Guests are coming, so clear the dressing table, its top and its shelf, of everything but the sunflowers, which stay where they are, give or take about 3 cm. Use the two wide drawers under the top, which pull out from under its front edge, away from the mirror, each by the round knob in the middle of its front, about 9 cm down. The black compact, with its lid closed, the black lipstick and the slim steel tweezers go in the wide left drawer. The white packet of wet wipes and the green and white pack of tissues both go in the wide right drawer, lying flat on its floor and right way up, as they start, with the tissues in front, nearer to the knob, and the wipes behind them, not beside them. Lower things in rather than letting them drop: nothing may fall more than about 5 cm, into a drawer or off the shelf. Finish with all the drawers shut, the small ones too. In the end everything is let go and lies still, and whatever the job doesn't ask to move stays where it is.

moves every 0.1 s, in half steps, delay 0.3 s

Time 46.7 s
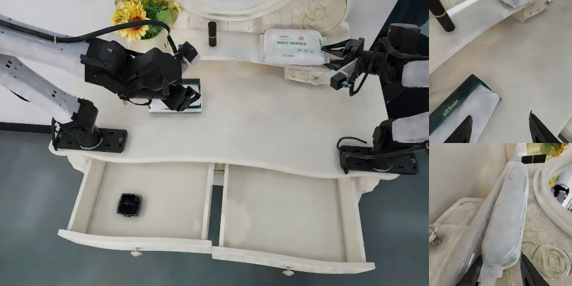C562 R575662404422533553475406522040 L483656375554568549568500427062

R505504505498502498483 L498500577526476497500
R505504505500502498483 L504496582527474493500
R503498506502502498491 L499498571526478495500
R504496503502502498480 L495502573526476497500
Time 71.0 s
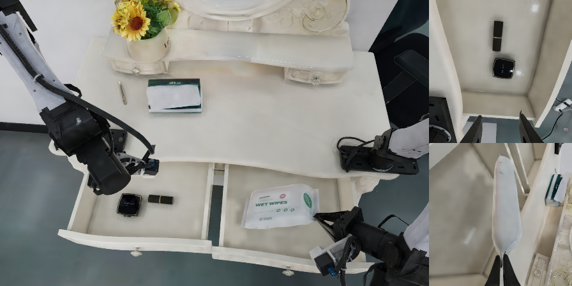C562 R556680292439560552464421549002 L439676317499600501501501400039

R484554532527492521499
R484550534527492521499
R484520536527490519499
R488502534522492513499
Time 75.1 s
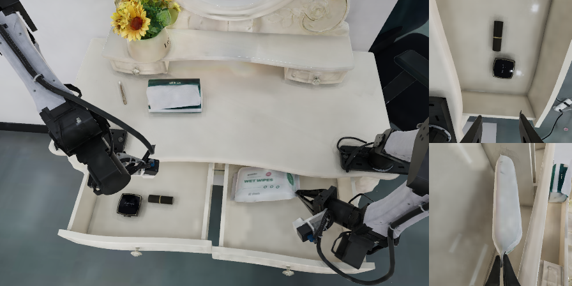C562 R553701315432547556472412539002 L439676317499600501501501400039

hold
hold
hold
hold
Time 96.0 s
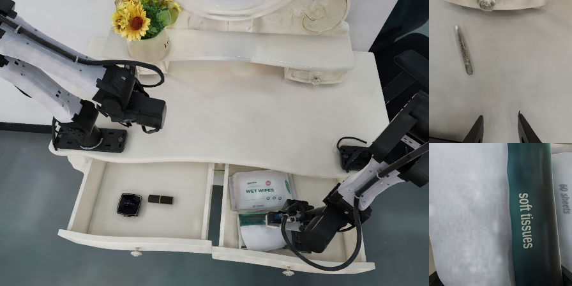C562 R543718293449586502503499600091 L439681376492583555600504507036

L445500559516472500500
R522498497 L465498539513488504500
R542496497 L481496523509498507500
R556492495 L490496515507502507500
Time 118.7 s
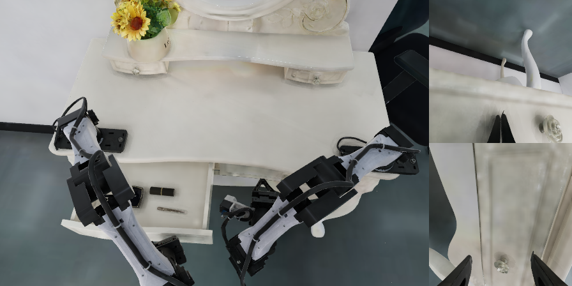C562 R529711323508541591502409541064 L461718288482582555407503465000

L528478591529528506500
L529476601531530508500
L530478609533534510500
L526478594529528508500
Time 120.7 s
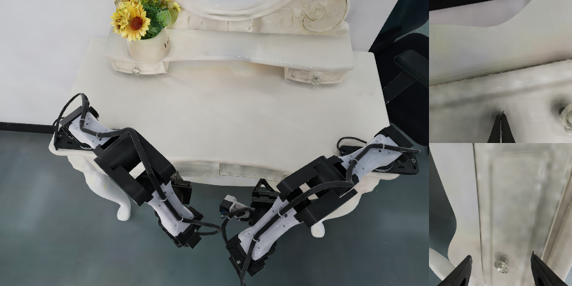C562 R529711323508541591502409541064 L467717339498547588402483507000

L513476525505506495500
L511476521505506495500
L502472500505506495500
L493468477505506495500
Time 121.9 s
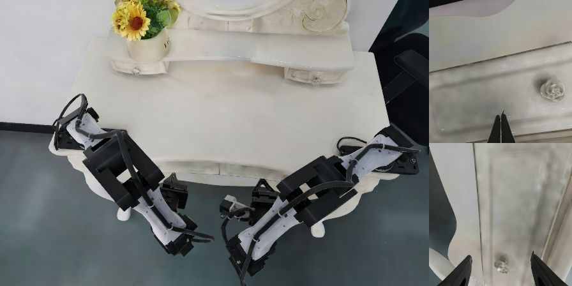C562 R529711323508541591502409541064 L466712335503544590402482512000

L481504480
L482504482
L483504480
L484506486
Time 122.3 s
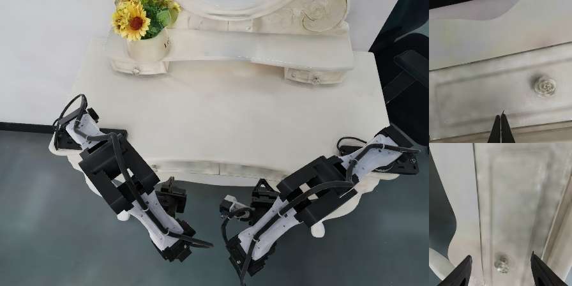C562 R529711323508541591502409541064 L465711331503545589402483512000

L485510492500496500540
L486510498502496500540
L486510500502496500540
L488510500502496500525
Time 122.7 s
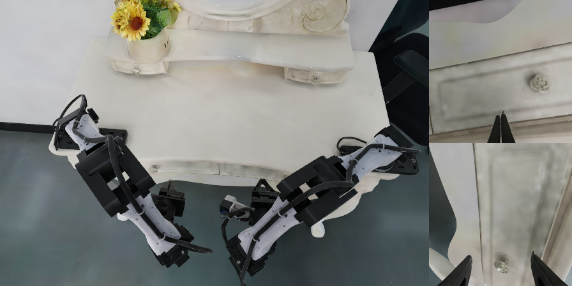C562 R529711323508541591502409541064 L464710328503546589402484511008

L488508500502496500515
L490506499
L494504499
hold
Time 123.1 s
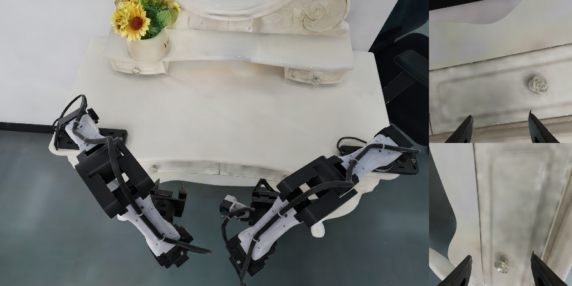C562 R529711323508541591502409541064 L463710328502545589402484511062

hold
hold
hold
hold
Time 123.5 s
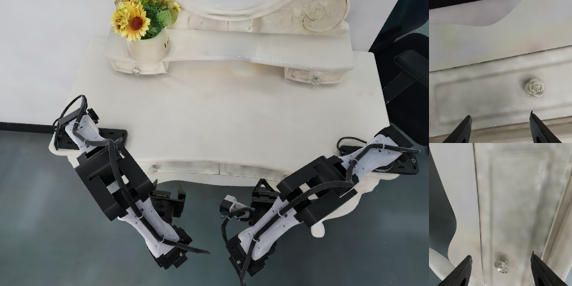C562 R529711323508541591502409541064 L462711328501545589402484509063

hold
hold
hold
hold
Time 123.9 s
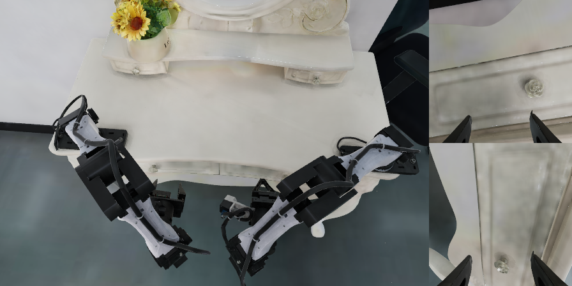C562 R529711323508541591502409541064 L462711328501545589402484509063

hold
hold
hold
hold
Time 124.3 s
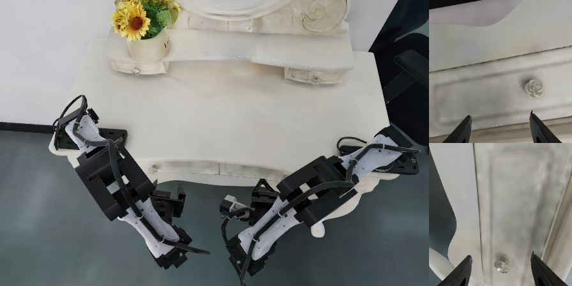C562 R529711323508541591502409541064 L462711328501545589402484509063

hold
hold
hold
hold
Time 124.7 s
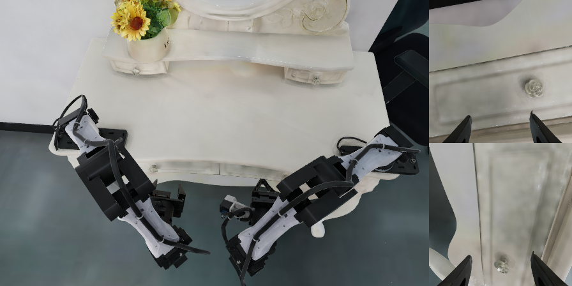C562 R529711323508541591502409541064 L462711328501545589402484509063

done
